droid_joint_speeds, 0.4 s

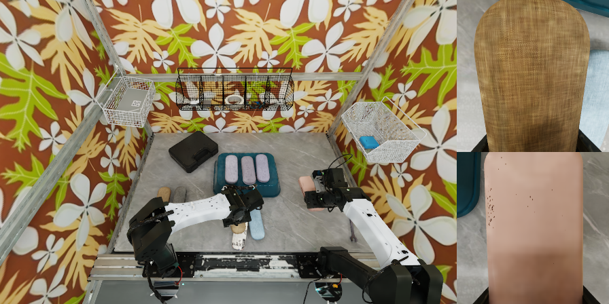R joints 1 61 44 -50 -1 -2, 238 -296 106, 39 3 -92, 6 -100 0, 67. L joints -62 93 65 -54 -9 -74, 170 38 77, 21 -5 -98, 20 -97 9, 63. Camera -117 63 864, 64 1 -77, 0 -100 -1

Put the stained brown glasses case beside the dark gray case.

[0.00, 0.00, 0.00, 0.00, 0.00, 0.00, 0.45, 0.35, -0.36, -0.35, 0.05, 0.09, 0.42, 0.44]
